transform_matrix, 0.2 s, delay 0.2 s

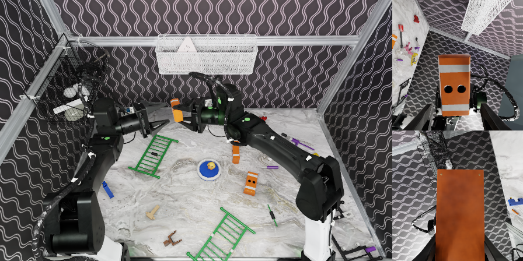R 402 122 332, 26 95 -19, -33 -10 -94, 44. L 405 168 330, 45 -89 -6, 32 10 94, 60. Camera -125 56 891, 63 1 -78, 0 -100 -1
right matrix: 0.907 -0.332 0.258 0.402 -0.304 -0.096 0.948 0.122 -0.290 -0.938 -0.188 0.332; gripper: 0.044
left matrix: 0.834 0.322 0.448 0.405 0.442 0.096 -0.892 0.168 -0.330 0.942 -0.063 0.330; gripper: 0.060

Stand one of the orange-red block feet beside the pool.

right matrix: 0.907 -0.334 0.256 0.402 -0.304 -0.099 0.948 0.122 -0.291 -0.938 -0.191 0.332; gripper: 0.034
left matrix: 0.820 0.327 0.470 0.420 0.463 0.104 -0.880 0.159 -0.337 0.939 -0.066 0.325
